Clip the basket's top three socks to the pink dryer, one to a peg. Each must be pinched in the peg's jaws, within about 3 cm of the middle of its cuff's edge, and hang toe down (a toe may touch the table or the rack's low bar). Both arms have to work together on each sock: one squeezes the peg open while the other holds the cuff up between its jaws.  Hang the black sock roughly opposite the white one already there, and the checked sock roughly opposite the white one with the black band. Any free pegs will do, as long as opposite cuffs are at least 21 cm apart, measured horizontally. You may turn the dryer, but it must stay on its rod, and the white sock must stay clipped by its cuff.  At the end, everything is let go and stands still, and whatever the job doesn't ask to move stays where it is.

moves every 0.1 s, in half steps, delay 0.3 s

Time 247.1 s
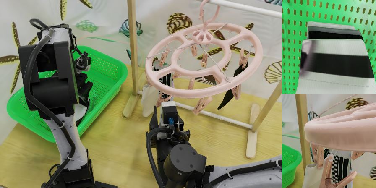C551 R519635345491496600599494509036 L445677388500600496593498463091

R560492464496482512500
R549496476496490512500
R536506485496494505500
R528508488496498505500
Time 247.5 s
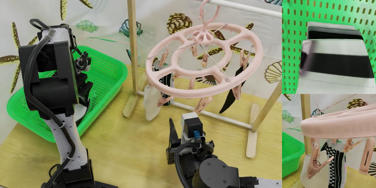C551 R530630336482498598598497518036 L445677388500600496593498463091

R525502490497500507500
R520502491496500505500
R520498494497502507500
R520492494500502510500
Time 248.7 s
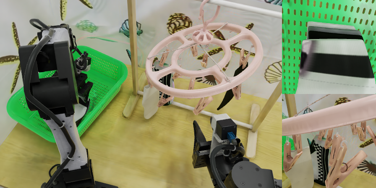C551 R540629334481501598598496519036 L445677388500600496593498463091

R505494497500502507500
R505494497500502507500
R503496498
hold
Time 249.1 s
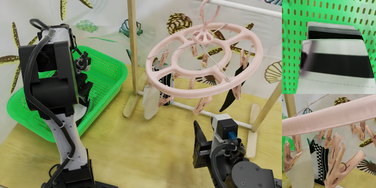C551 R540629334482501598598497518036 L445677388500600496593498463091

hold
hold
hold
hold
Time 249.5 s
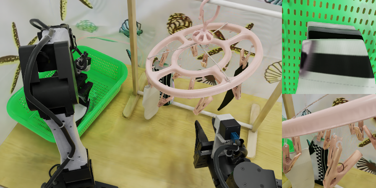C551 R541629334483500598598499517036 L445677388500600496593498463091

hold
hold
hold
hold
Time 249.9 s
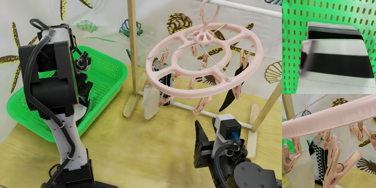C551 R541629334483500598598500517036 L445677388500600496593498463091

hold
hold
hold
hold
hold
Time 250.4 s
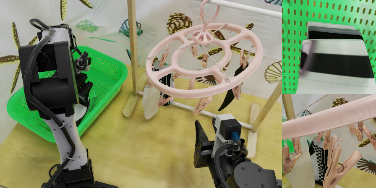C551 R541629334483500598598500517036 L445677388500600496593498463091

R508496512497490509520 L510514510
R516492523494480519520 L519528521
R519488531492470530510 L520540518
R503486529491460536500 L517544507
R481492525493454532500 L507542500
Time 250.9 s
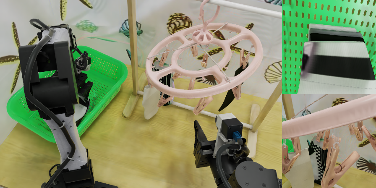C551 R546628337483501598598504517055 L446679391500600498593499463091

R464496522492450527500 L504540499
R448504519493454517500 L505528497
R444504517495462511500 L505514497
R446512517494470502500 L504506499
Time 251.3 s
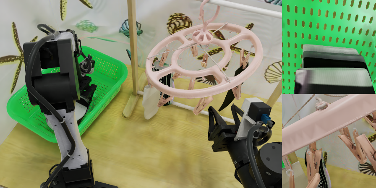C551 R552626343477499597595519523056 L446685392500600497593499463091

R469520514493484497500 L504504502
R479520515493490497500 L503504501
R485518517493494497500 L503504501
R488522521492496496500 L503504501
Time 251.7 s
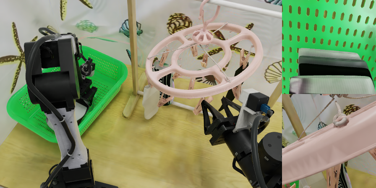C551 R545624345463497593590524536056 L447687391500600496593499463091

R489520522493498497500
R489516522
R494518519495500496500
R497522514494500495500
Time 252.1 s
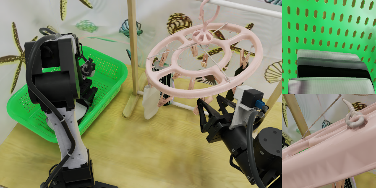C551 R543624347461497592589525538056 L447687391500600496593498463091

R498518508495500496500
R500516507
R500516507495500496500
R500516507
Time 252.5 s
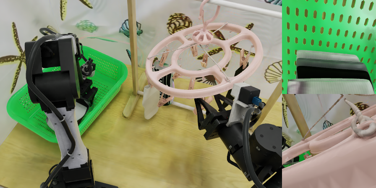C551 R543624349461498592589525538056 L447687391500600496593498463091

R499516506
R498512504
R499510503
R499508503
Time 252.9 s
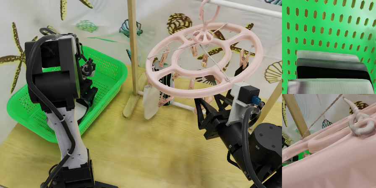C551 R543625349461499592589524538056 L447687391500600496593498463091

R500508500
R500506500
R500506500
R500506500
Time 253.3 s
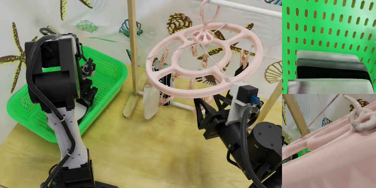C551 R543626349461500592589524538056 L447687391500600496593498463091

R500506500
R500506500
R500506500
R500506500
R500506500
R500504500
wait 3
R500500500500500500460 L502500499
R500500500500500500460 L504500499
R500500500500500500475 L504500499500500500480
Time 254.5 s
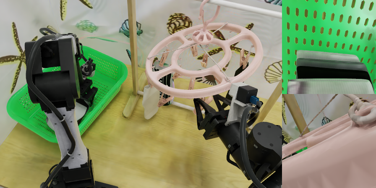C551 R543626349461500592589524538045 L447687391500600496593498463091

R500500500500500500493 L504498499500500500480
R500500500500500500495 L502498499500500500490
L502498499500500500492
L499498498500500500493
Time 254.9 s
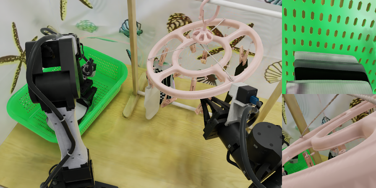C551 R543626349461500592589524538012 L448687391500600496593498463079

L499498498500500500493
hold
hold
hold
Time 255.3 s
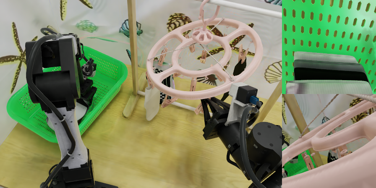C551 R543626349461500592589524538012 L448687391500600496593498463079

hold
hold
hold
hold
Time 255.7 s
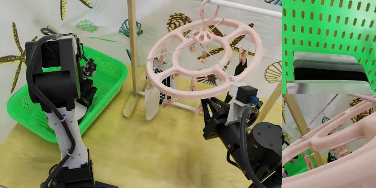C551 R543626349461500592589524538012 L448687391500600496593498463079

hold
hold
hold
hold
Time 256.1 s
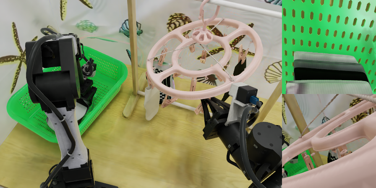C551 R543626349461500592589524538012 L448687391500600496593498463079

hold
hold
hold
hold
